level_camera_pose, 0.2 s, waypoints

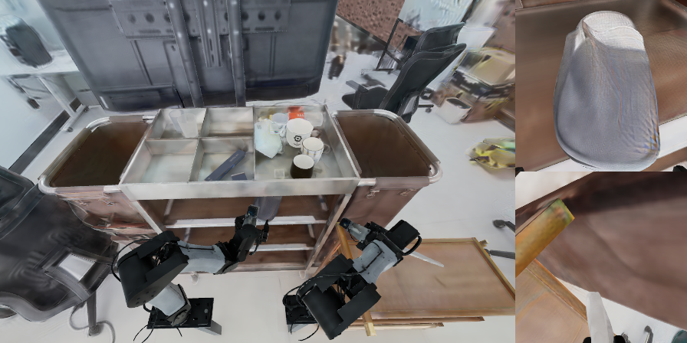R 388 729 339, 15 72 67, 50 -65 58, 13. L -17 748 401, 30 39 87, 95 0 -32, 85. Camera 958, -1 75 66, 100 2 0
R597682335515572567550435558013 L496687350530539587595500468085

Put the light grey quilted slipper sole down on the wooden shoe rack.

R606684336515569570549433555000 L496687351530538587595500468085
